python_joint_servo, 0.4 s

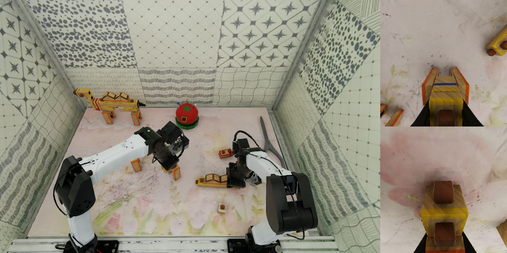R joints 6 88 51 -49 -15 100, 251 -240 32, 1 26 -97, -100 8 2, 31. L joints -44 109 94 -60 1 7, 305 12 114, 16 -20 -97, -77 -64 1, 31. Camera -107 -68 869, 63 0 -77, -1 -100 0
right.servo_j([0.098, 1.544, 0.887, -0.857, -0.267, 1.746])
right.gripper.move(0.031)
left.servo_j([-0.761, 1.904, 1.641, -1.039, 0.020, 0.115])
left.gripper.move(0.031)

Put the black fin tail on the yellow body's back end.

right.servo_j([0.108, 1.535, 0.884, -0.833, -0.272, 1.757])
right.gripper.move(0.000)
left.gripper.move(0.000)
